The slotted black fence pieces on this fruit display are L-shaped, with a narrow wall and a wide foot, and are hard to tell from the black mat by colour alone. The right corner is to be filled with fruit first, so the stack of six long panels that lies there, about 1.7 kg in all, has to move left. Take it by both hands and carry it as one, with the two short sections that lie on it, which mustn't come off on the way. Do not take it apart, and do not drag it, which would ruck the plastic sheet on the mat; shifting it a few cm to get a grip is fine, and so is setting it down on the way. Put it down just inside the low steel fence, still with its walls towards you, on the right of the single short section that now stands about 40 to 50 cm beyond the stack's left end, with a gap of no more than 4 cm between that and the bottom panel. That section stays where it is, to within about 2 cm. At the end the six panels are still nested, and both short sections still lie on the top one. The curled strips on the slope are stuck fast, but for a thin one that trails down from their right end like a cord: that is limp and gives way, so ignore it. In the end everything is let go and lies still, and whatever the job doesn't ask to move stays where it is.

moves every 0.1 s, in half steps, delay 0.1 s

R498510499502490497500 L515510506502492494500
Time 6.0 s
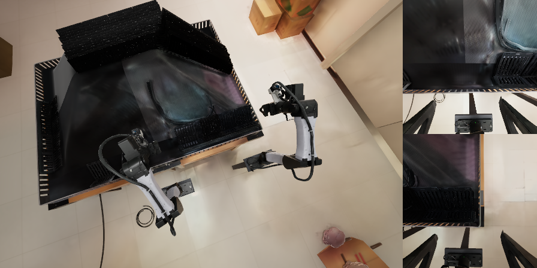C573 R594688344483588544595502531092 L429687287486587546595499532092

R494520498506480492500 L529520510502482487500
R491530496512468486500 L548532515505470479500
R490528490517458485500 L556534517509460477500
R488528485520452482495 L560534512509454472495
R487530484518448481495 L557536509509448472495
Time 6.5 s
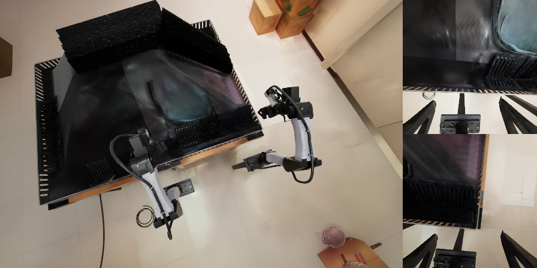C573 R594696344483588544589494546090 L439695290491589545589487543090

R484532484518446481495 L554536510509446470495
R482532483518444481500 L554538510509444470500
R481532482520442482500 L552538509509444470500
R481532482520442482500 L550538508509444470500
R481532482520442482500 L547538505509444470500
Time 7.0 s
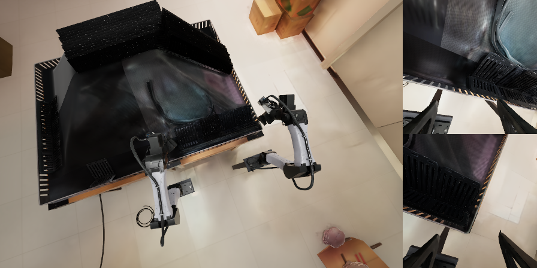C573 R593706341480587545570480569086 L452704293495589546570471565085

R482532483518442481500 L545538504507444468500
R482532483518442481494 L543538505507444468494
R483532486520442482494 L542538506509446470494
R484532484520442482495 L540538505509446470495
R486532485520442482500 L537538503507446468500
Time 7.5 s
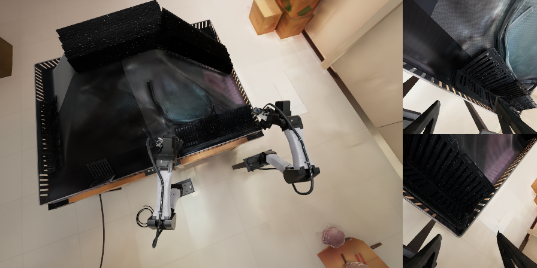C573 R591715338476586545541467585079 L462714294498588547541458581079

R487534487520444482500 L534538504507446468500
R486534488520444482500 L532538502507446468500
R488534489520444482495 L530538501509446470495
R490530490518446484495 L525534502507450471495
R492518494515458488500 L515522503505460479500
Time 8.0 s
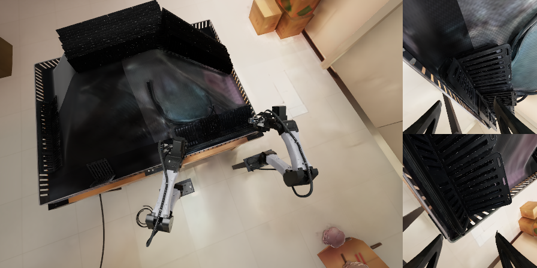C573 R589725335471586543507457590074 L470724295501587550508450586073

R492514497517464490500 L511518502505464482500
R491512499516468491500 L509518504507470483500
R493512496513470492500 L508520503506472485500
R494510498512474493500 L506514502506476487500
R494502501509480497500 L503506502506482492500
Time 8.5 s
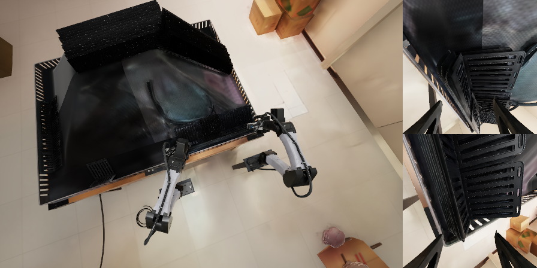C573 R589729335469586542487453587074 L472729295501586551486449585073

R494502501509482497500 L502506501506484492500
R494504501509480497500 L503508502506484492500
R496510499509478497500 L503510502504482491500
R496508499509480497500 L503508502506484492500
R494502501508486498500 L501504503506488495500
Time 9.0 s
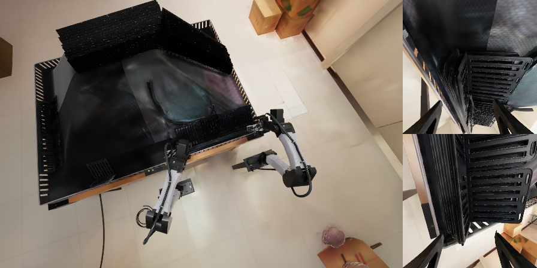C573 R589732334468585541477451584074 L473731295501585552475450583073

R494496501506490502500 L500500500504492498500
R493494503505494503500 L501494503
R493494503505496503500 L501492503
R494494501505496503500 L501492503
R496496499 L501492503
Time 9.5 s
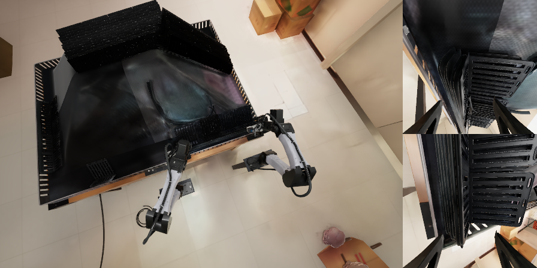C573 R588732334467585541474450582074 L473732295501585552472450582073

R497496501 L501494503
L501494503
hold
hold
hold
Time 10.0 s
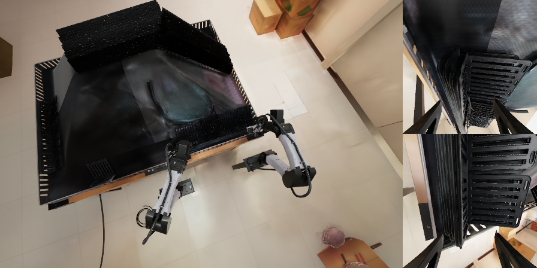C573 R588732334465584542473448581074 L473731295500584554472449581073

R501520498 L502518494
R503540495 L505538489
R503558492 L503560485
R502562494 L499570487
R501556496 L498562492
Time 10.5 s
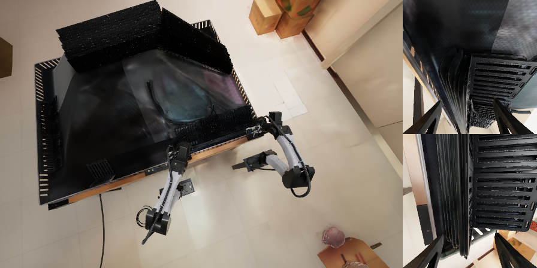C573 R588739334465583543473447581074 L474738295501583556472446580073

R501550496 L497558491494500501500
R499540497 L497550493493500503500
R498536499 L496546495492500502500
R497530505496500499494 L496538502494500501494
R497530505494500498494 L494534505494500501494
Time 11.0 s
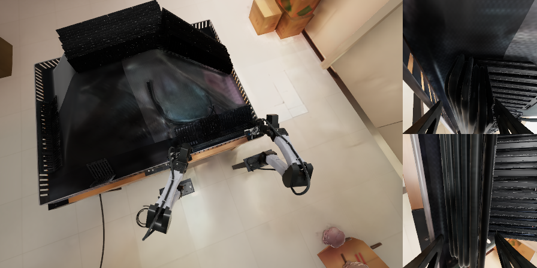C573 R588746335465582545473446580071 L474745296501583556472446579070

R498528503492502497500 L492530504494500501500
R496526502492502497493 L492530502492502502493
R497526501492502497493 L490530500492502502493
R495526504494502498500 L491530503493502500500
R495526504494502498500 L492526504
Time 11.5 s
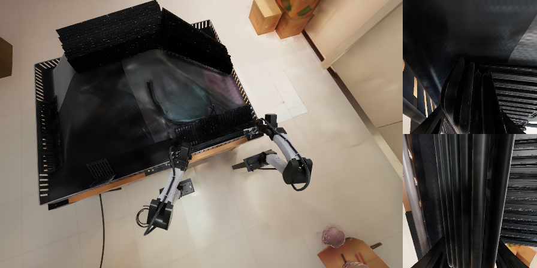C573 R588749337465583544473446580062 L473749298501583556472447580061

R494522501493502500460 L494520501494502501460
R498518496493502500460 L494516498494502501460
R494510501496502499460 L493512500497500501460
R494510501496502499460 L493512500497500501460
R496510502496502499460 L493512500497500501460
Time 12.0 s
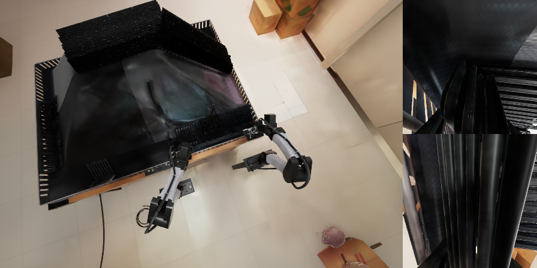C573 R588751337466583543473447580052 L474750297501583555473447580055

R496510502 L493512500
R496510502 L493512500
R494510501 L493512500
R494510501 L492510502
R496510502 L493512500
R496510502 L493512500
R494510501 L493512500
R494510501 L493512500
R496496499 L493496500
R496480499 L493480500
R498460496 L495462497
R498440496502502501490 L498440496502500501490
R502420494511502502460 L500426493509498504460
R506404495518504505460 L501406496520498506460
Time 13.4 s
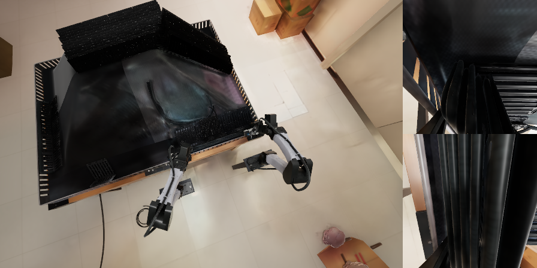C573 R588748332466586538472452583049 L474748293503587550472453584052

R506390495524502507460 L502390497526498508460
R506380499526502508490 L500380500528504509490
R500394517527502506490 L497398515526500508490
R498410528527502506490 L495418525526498508490
R497426537525500505490 L493434532524498507490
